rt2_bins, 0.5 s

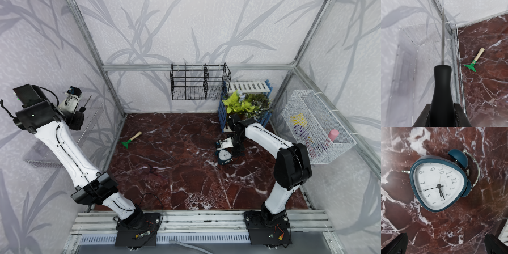R 339 -190 114, 15 -1 -99, 99 9 14, 91. L 302 513 421, 69 22 -69, -7 -93 -36, 26. Camera -140 54 874, 65 0 -76, -1 -100 -1

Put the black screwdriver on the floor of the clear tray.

0 133 138 115 126 139 148 1 134 147 126 129 125 132 255
